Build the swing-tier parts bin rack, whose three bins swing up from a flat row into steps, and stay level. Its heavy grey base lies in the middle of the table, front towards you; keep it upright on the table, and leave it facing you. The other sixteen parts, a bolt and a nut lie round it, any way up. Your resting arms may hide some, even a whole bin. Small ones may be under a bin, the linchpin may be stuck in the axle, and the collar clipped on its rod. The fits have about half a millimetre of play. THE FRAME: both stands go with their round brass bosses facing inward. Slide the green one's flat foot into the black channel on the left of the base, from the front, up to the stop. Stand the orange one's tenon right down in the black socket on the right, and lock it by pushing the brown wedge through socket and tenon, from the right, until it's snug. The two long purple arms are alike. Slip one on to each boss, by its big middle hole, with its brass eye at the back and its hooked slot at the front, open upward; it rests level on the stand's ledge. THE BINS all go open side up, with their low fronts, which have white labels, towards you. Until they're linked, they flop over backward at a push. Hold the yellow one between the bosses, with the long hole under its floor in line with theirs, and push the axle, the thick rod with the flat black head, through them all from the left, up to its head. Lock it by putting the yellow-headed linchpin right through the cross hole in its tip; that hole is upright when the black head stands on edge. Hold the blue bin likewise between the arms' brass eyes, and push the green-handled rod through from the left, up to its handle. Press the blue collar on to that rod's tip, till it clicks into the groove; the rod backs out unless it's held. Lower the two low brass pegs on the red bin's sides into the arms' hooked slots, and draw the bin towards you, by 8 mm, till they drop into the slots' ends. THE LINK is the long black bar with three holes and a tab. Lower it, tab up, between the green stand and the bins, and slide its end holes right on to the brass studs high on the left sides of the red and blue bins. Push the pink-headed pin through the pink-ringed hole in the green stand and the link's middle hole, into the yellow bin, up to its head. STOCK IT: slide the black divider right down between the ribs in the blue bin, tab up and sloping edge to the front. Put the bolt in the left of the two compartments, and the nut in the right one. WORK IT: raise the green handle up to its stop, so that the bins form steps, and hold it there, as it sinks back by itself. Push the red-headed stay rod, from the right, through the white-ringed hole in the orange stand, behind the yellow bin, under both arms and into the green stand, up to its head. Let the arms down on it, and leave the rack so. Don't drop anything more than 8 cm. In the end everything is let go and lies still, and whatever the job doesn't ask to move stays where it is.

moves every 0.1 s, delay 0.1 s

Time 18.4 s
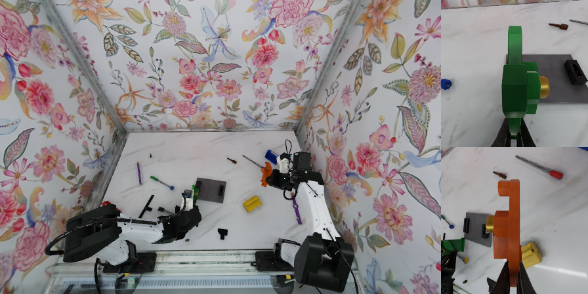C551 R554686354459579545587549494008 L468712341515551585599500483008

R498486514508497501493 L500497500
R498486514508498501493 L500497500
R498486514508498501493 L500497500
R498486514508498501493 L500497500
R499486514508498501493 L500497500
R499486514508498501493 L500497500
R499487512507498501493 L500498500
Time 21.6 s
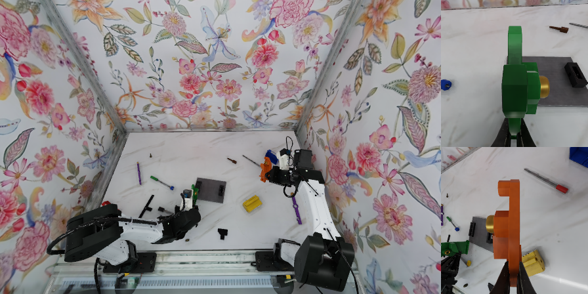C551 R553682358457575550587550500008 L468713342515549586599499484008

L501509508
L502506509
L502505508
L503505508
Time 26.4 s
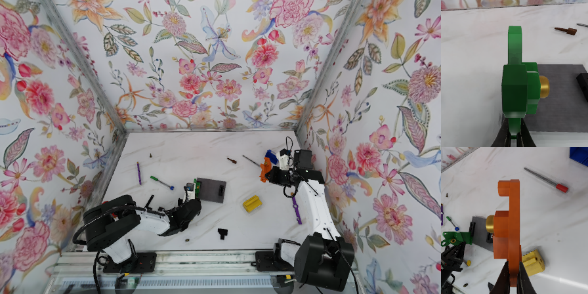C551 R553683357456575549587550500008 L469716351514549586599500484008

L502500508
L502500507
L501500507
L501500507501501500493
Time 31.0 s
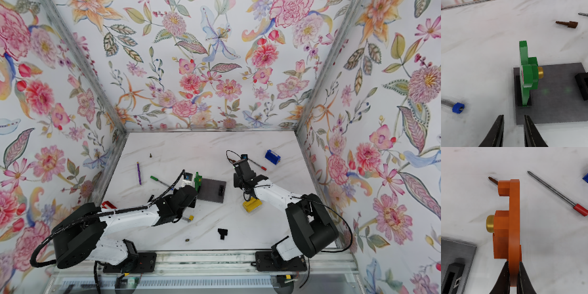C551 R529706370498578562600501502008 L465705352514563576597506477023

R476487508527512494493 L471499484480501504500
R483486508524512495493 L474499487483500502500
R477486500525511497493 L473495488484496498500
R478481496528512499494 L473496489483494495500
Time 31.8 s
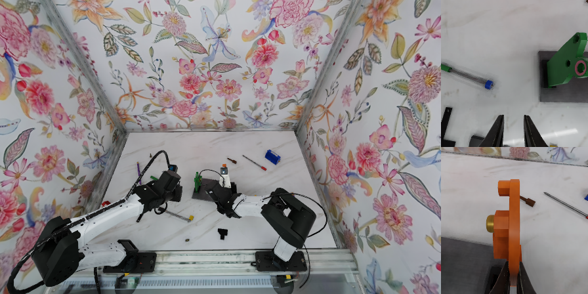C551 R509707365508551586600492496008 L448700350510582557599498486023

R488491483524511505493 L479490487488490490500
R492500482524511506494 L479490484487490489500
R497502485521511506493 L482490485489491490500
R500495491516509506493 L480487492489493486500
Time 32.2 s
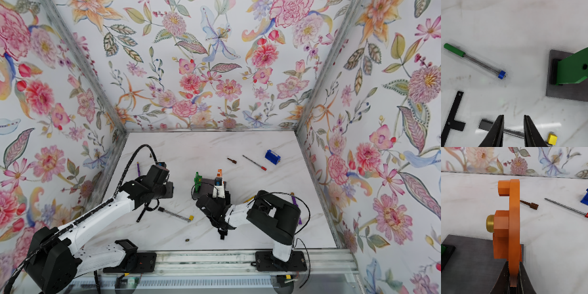C551 R503709359510538592600494492008 L441697348511585551599489496023

R503484499513509507493 L477486497489496482500
R503483501510507506494 L473482506492499479500
R504487501508506504494 L479479508497505479500
R504489500507506503494 L489480507500510481500
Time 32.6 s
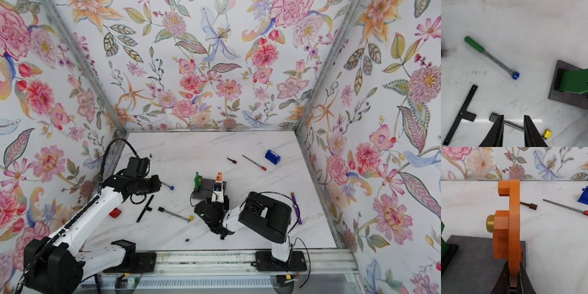C551 R502710357511530595599498489008 L428691351519587546595472512023

R505490500506505502493 L496483504502511484500
R505491500506505501493 L499486503503511487500
R505491499506505501493 L500489501503509489500
R505492499505505500493 L500490501503507491500
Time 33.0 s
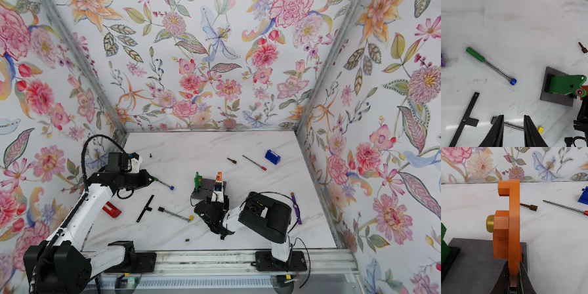C551 R502709357511529595599500488008 L423686354533581548591459507023

R505493499505505500493 L502491502503506493500
R505493499505505500493 L502492502502506494500
R505493499505505500493 L501493502502505494500
R505493499505505500493 L500493502502504494500
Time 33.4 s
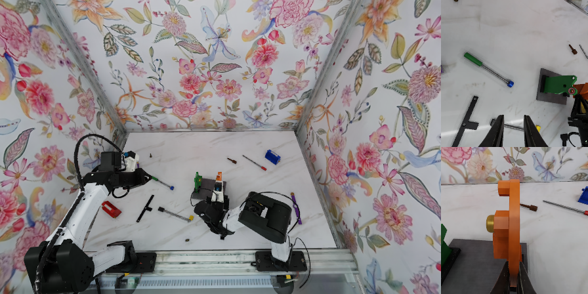C551 R502709357511529595599501488008 L421683355538578550589455503023

R505493499505505500493 L500494501502504494500
R504493499504504500493 L502494501501504495500
R503495500503503500493 L503495501501504496500
R502496500 L505497500500504496500
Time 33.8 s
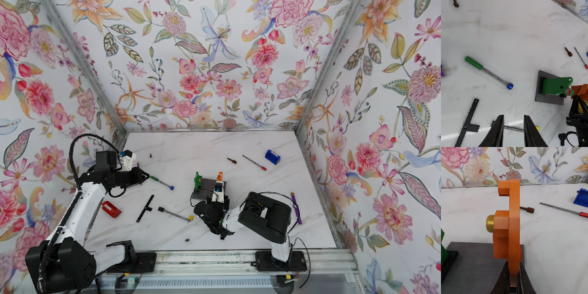C551 R503708356514526595599501485008 L419682356540576551588452502023

R501497500 L505498499500503497500
R500498500 L505499498500503497500
R500498500 L505499499500502497500
L505499499499502497500
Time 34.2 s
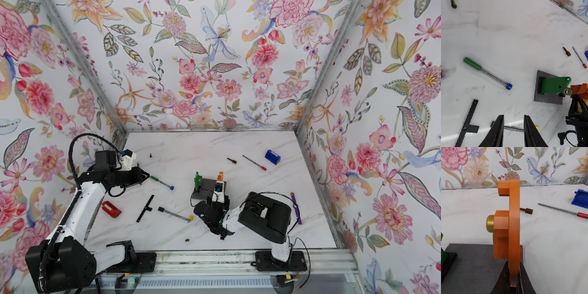C551 R503708356515526595599501484008 L419681356541575551587451501023

L504499499499502497500
L504499499499502497500
L504499499500502497500
L504498499500502498500
L504498499500502498500
L504498499500502498500
L504499499500502498500
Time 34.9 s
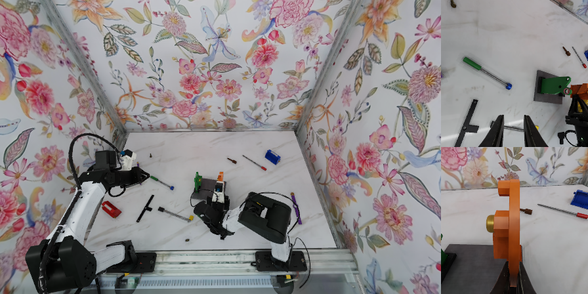C551 R503708356515525596599501484008 L419681356542575551587451501023

L504499499500502498500
L504499499
L504499499
L504499499
L503499499
L502499499
hold
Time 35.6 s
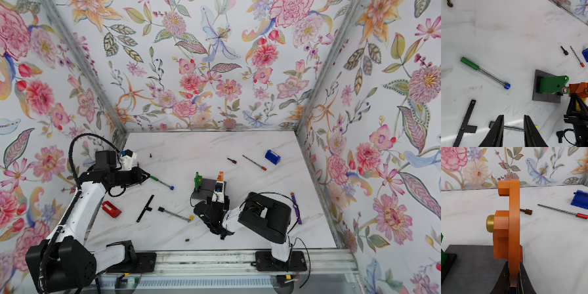C551 R503708356515525596599501484008 L420681356543575551587450500023

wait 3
R500504500
R499507500
R499510500
R499510500
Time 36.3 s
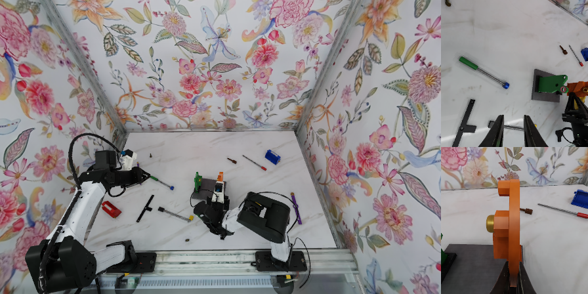C551 R503709356516525596599501484008 L420681355544574550586450499023

R499509500501501501493
R500508500
R500507500
R500503500
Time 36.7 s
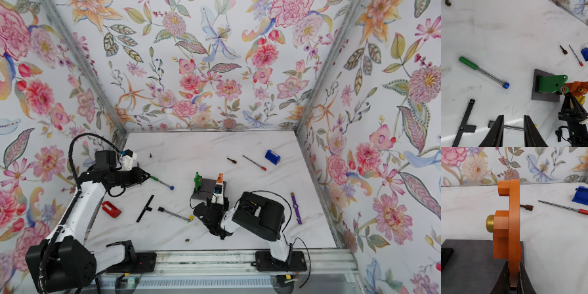C551 R503712356516525595599500484008 L420681355544574550586450499023

hold
hold
hold
hold
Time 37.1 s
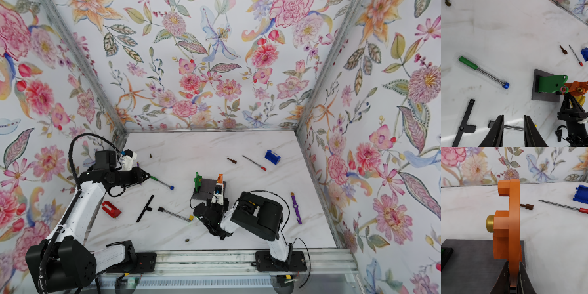C551 R503712356516525596599501483008 L420681355544574550586450499023

R502501501
R503503502
R503504502
R504504501
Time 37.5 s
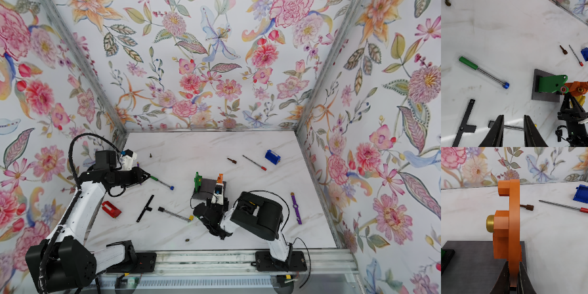C551 R502712357516524596599502483008 L420681355544574550586450499023

R503506501
R503507500
R503509500
R503511500498499497493
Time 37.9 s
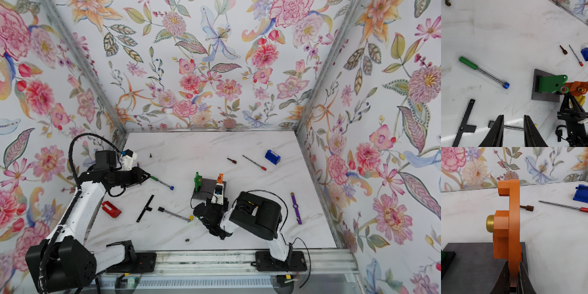C551 R502712357516523596598504482008 L420681355544574550586450499023

R503512499498499497493
R503514499497499496493
R503515499496498496493
R503516499495498495493
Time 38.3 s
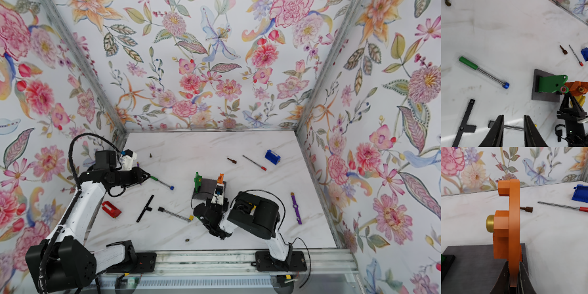C551 R502712357518521596598507481008 L420681355544574550586450499023

R503516499495497495493
R503516498495497494493
R503516498494497494493
R502516498494496494493
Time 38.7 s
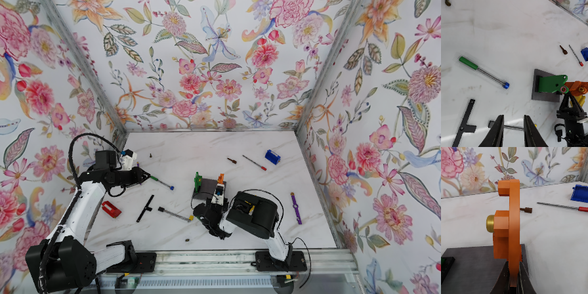C551 R503712357518520596598508480008 L420681355544574550586450499023

R503516498494496494493
R503516498493496494493
R503516498493496494493
R503516498493496494493
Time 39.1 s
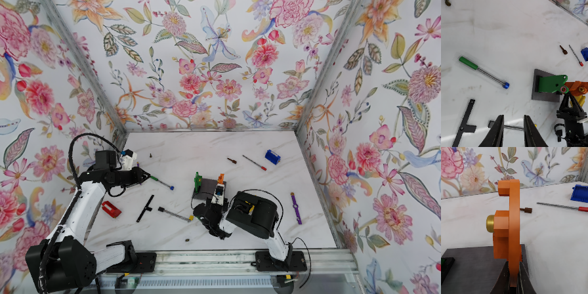C551 R503712357519519596598508480008 L420681355544574550586450499023

R502516498493496493493
R502516497493496493493
R502516497493496493493
R502516498493496493493
R503516498493496493493
R503516498493496493493
R503516498493496493493
R503516498493496493493
R503516498493496493493
R502516497493496494493
R502515497494496494493
R501511496496497496493
R500507495498498498493
R501504496497498497493
R503500498496498496493
R503497498495497494493
R503494498494497494493
R502495498495497495493
R502495498497498497493
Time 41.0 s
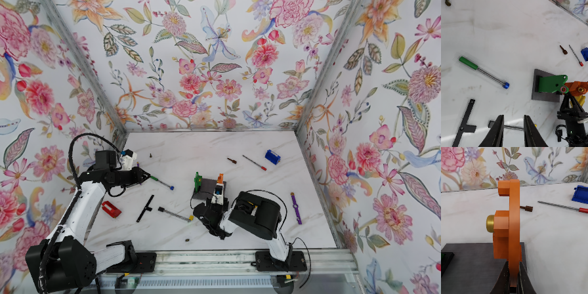C551 R503712357517523596598502482008 L420681355544574550586450499023

R501493499
R501490500
R501490500
R502490500
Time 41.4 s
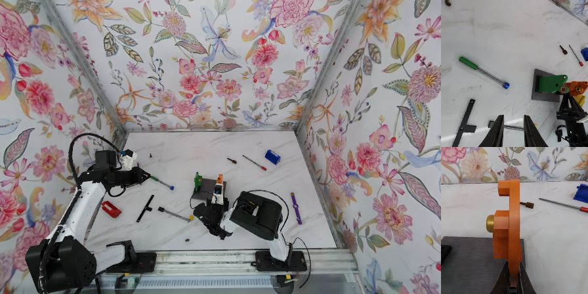C551 R503714356516526595599499484008 L420681355544574550586450499023

R502489500
R502489501502501502493
R502489500
R502489500502501502493
R502489500502501502493
R502489500502501502493
R502489500502502502493
R502489500503502502493
R502489501503502502493
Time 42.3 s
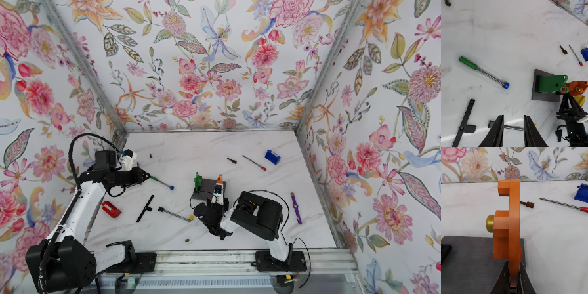C551 R503714357515526595599499484008 L420681355544574550586450499023

R502489501503502502493
R502489501503502502493
R502489501503502502493
R502489501503502502493
R502489501503502502493
R502489500503502502493
R502489501503502502493
R502489501503502502493
R502489501503502502493
R502490500503502502493
R503491501502501501493
R503493501501501500493
R502494500
R500496499
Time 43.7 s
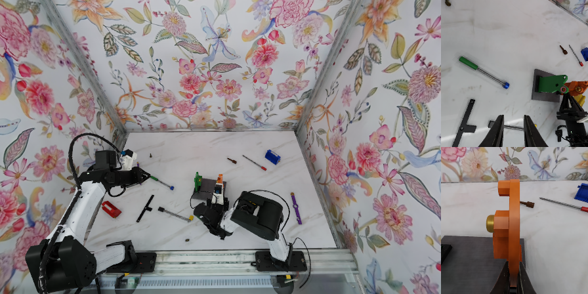C551 R503714357515527595599499484008 L420681355544574550586450499023

R500497499502501501493
R501498500503501501493
R501500499503501501493
R500501499503502502493
R500502499503502501493
R500504499503502501493
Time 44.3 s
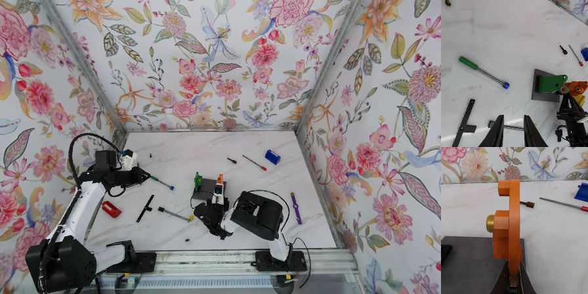C551 R503714357515526595599500484008 L420681355544574550586450499023

R500505500503502501493
R500505500503502501493
R500504500503501501493
R500503500503501501493
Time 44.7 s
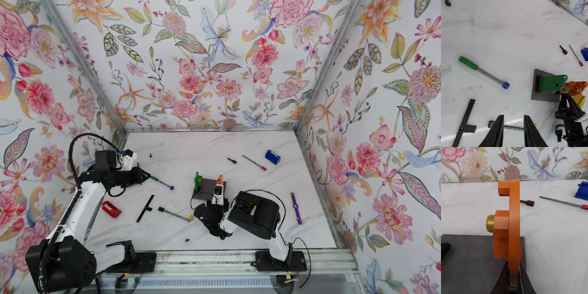C551 R503715356516526595599500484008 L420681355544574550586450499023

R500502500
R500502499
hold
hold
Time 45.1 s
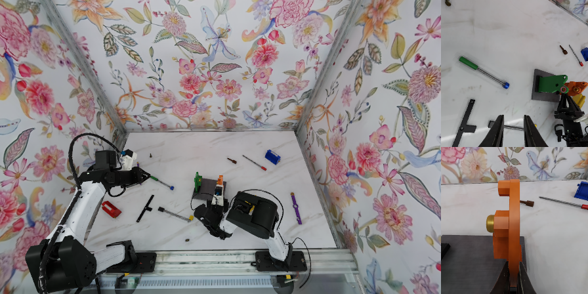C551 R503716356516525596599501484008 L420681355544574550586450499023

hold
hold
hold
hold
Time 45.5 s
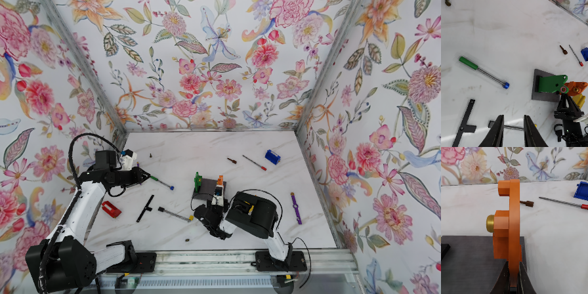C551 R503716356516524596599501483008 L420681355544574550586450499023

hold
hold
hold
R500500500
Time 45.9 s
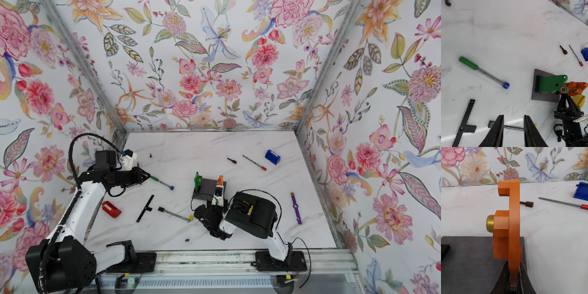C551 R503716356516523596598502483008 L420681355544574550586450499023

R500499500
R500499500500500500514
R500499500500500500513
R500499500500500500511
R499498500
R499497501
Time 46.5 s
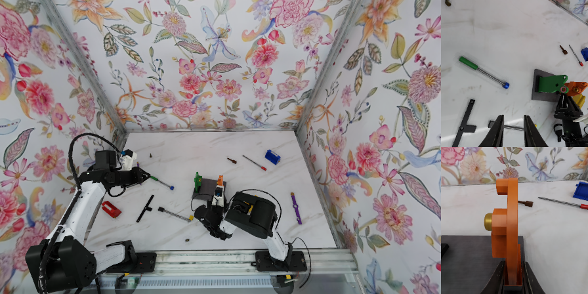C551 R503716356516523596598501483020 L420681355544574550586450499023

R499497501
R499498500
R499497501
R498497496 L500500500500500500540
R496497492 L500500500500500500540
R495493485 L500500500500500500536
R496488481 L500500500500500499516
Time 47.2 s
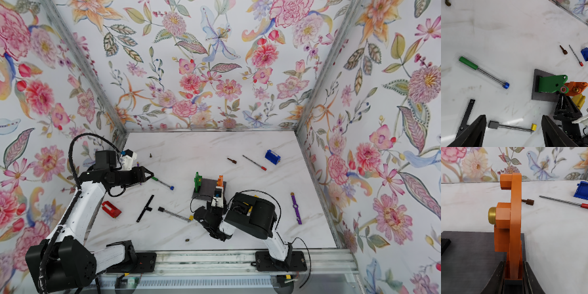C551 R502717354515524596599499484020 L420681355544574550586450499066

R494477480501502500500 L500500500500500500509
R491466481501502500500
R487461487498500493500
R486463490494499486500
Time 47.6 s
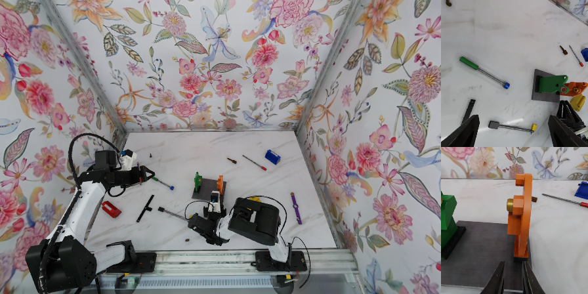C551 R499715348513526596599497487020 L420681355544574550586450499078

R489466492492497480500
R491467491490496477500
R496466489488495475500
R497463488487494474500
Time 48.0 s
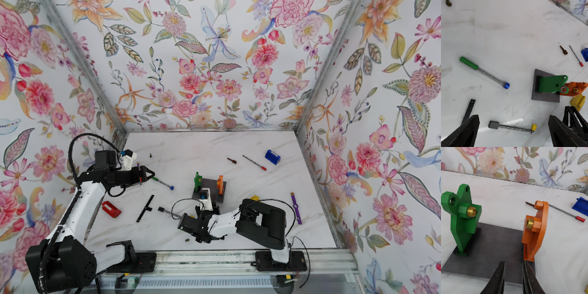C551 R492705346514529595598483491020 L420681355544574550586450499078

R502459486486494474500
R507456484486494474500
R516466488483497482500
R524478492479500490500
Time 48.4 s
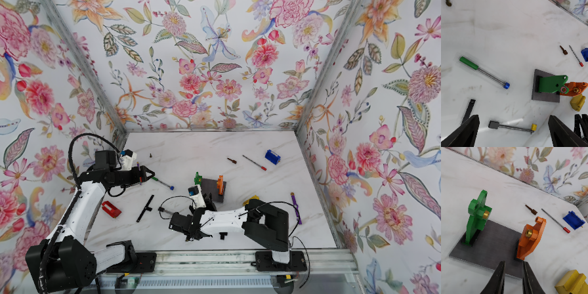C551 R488695342515537592592462500020 L420681355544574550586450499078

R527493495477503500500
R525502498477505507500
R519505498478506513500
R515508496478505516500
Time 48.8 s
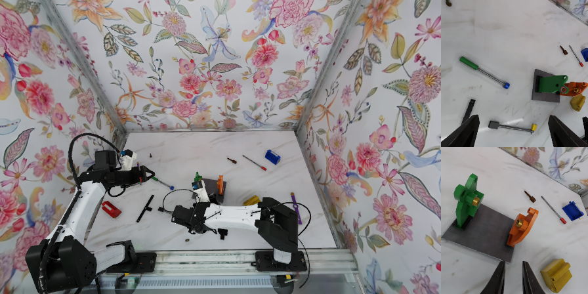C551 R494693341518556581591459508020 L420681355544574550586450499078

R511508493479504518500
R507507492479504520500
R502504491480503522500 L510496505500504502500
R498502491481503523500 L519493510501508504500
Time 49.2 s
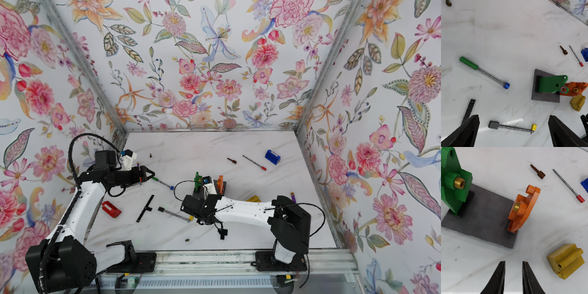C551 R499698339513574566596474510020 L420681356544574550586450499078

R496499490482502524500 L527489515502510505500
R494497490482502525500 L527489515503510507500
R493494490484501523500 L529491515503510508500
R491492491487500522500 L533493515504511509500
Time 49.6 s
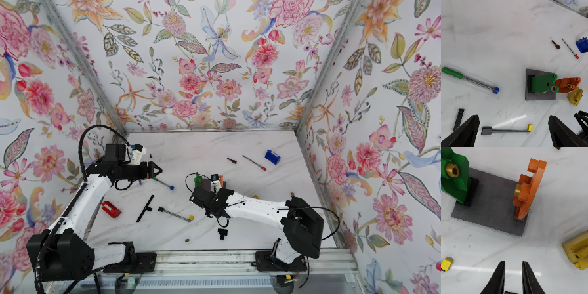C551 R500700337500586551599495509020 L429678360547575546587453487078

R490490491488500520500 L536495515504511509500
R492490494492500516500 L524497512504507508500
R497488501492500514500 L524498511505506507500
R504488506492500514500 L528498511506507508500
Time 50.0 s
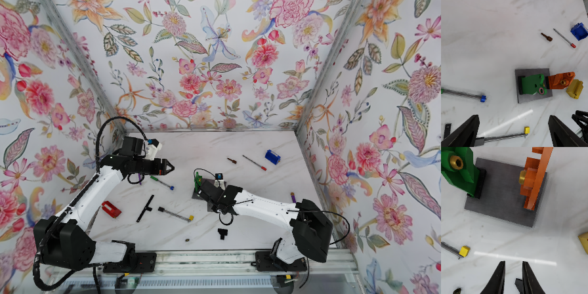C551 R499701335488591540599510508020 L442676363549577541587459474078

R509487510492500514500 L535497513507509508500
R506486507494499512500 L528497511506507506500
R511486511496498510500 L527497510507506506500
R518487517496498508500 L530497508507506506500
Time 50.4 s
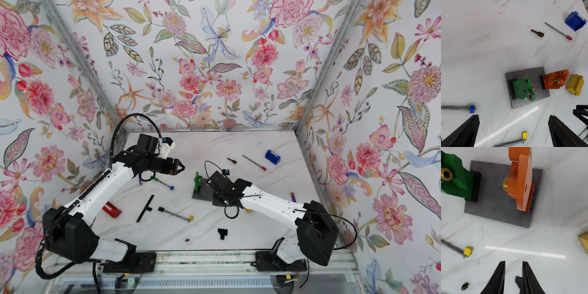C551 R503700338482593533598519503020 L452676364549578539586464464078

R528487524497498507500 L537496508508508506500
R521487516498497505500 L530497507507506504500
R520486513499496505500 L528497505507505504500
R523484513499496506500 L531497504508506504500
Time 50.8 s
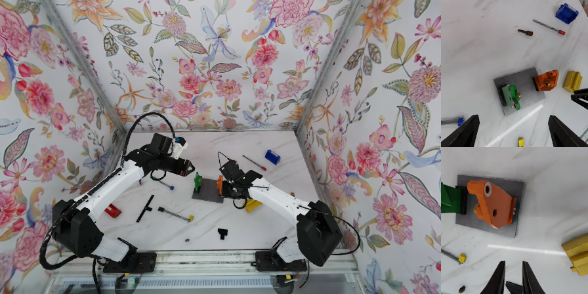C551 R512700345479594528597522499020 L464676364549579537583470453078

R530482518499497507500 L538496503509507505500
R524481515500497507500 L531497503507506504500
R522479513502496507500 L530497502508505503500
R523478513503495508500 L531497500508505503500
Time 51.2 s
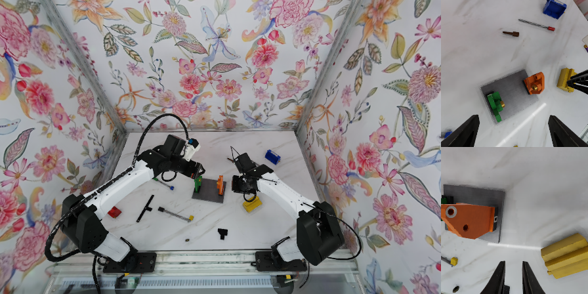C551 R522700350478594525597524496020 L476676363550579536579475444078

R530477515503496509500 L538497498509506503500
R523477513504497508500 L531497499507505502500
R521476510505496509500 L530497498507504502500
R524475509506496509500 L531496497508504502500
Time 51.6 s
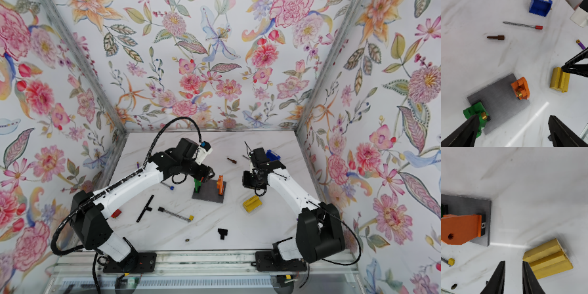C551 R532699354474594524596528493020 L486676360552578535574479437078

R532474510506497510500 L537496495509505502500
R524474509507497508500 L531497495508504501500
R522474507508496508500 L529498494507504501500
R524474505509496509500 L530497493508504501500
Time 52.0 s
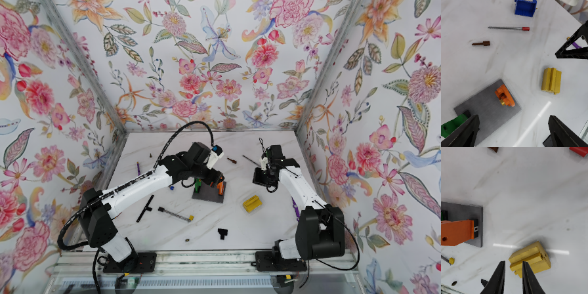C551 R543697357469592526594534493020 L498676355553577535569484429078

R532472506510498510500 L536497490509505501500
R525473505510498508500 L530497492507504501500
R522471503512497507500 L528504492507503501500
R525471502513497507500 L527510494507502500500
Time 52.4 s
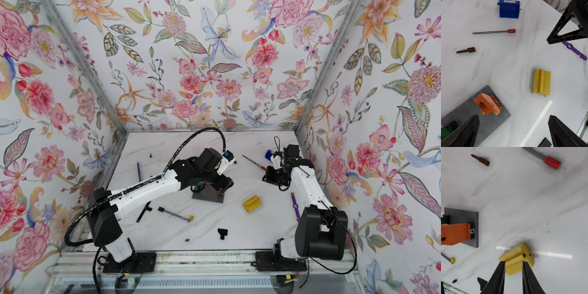C551 R554695359465589530591539491020 L508677350555576534563488424078

R532469501514498508500 L531516492508503500500
R524471502513498506500 L524514494506502500500
R521470500514497505500 L521523493505502500500
R523470498515498505500 L518530494505501501500
